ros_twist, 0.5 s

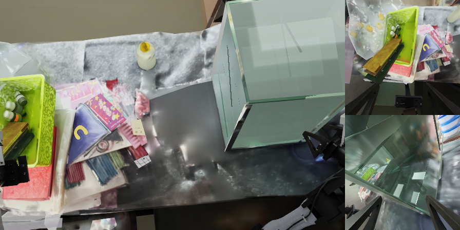R 310 -527 163, 79 57 -22, 38 -73 -57, 92. L 271 359 313, 47 2 -88, 2 -100 -2, 92. Camera -11 -49 1431, 31 -4 -95, -11 -99 0

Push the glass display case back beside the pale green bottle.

right_twist: {linear: {x: 0.025, y: 0.030, z: -0.005}, angular: {x: -0.01, y: 0.03, z: 0.06}}
right_gripper: {position: 0.092}
left_twist: {linear: {x: 0.000, y: 0.000, z: 0.000}, angular: {x: 0.00, y: 0.00, z: 0.00}}
left_gripper: {position: 0.092}
